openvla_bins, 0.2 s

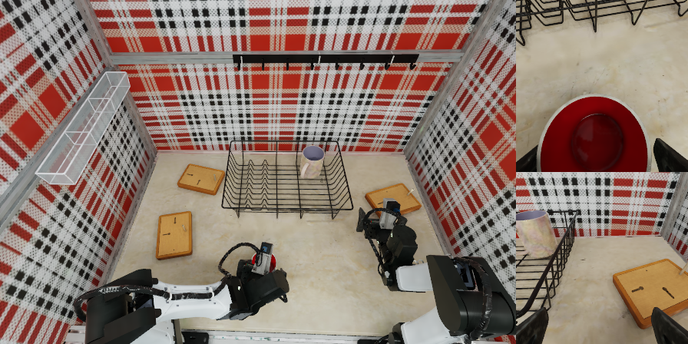R 390 132 879, 5 -61 79, 100 4 -3, 94. L 22 295 819, 24 -12 96, 96 21 -21, 94. Camera 887, -2 -64 -77

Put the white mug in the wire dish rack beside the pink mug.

128 128 128 128 128 128 148 128 128 128 128 127 127 149
